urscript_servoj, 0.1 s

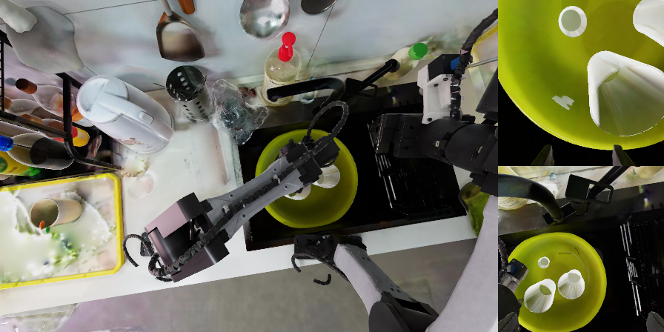R joints -13 78 97 -84 -5 -12, 278 -277 465, 44 -1 -90, 1 -100 1, 93. L joints -57 118 88 -58 2 -27, 206 -102 208, -2 -4 -100, -50 -86 4, 45. Camera 150 -4 873, 13 2 -99, 1 -100 -2
servoj([-0.2219, 1.3612, 1.6954, -1.4608, -0.0922, -0.2129]) # right
rq_move(0) # right
servoj([-0.9965, 2.0584, 1.5310, -1.0185, 0.0426, -0.4739]) # left
rq_move(133) # left

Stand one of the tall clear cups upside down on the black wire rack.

servoj([-1.0050, 2.1274, 1.6009, -1.0498, 0.0765, -0.4853]) # left
rq_move(135) # left
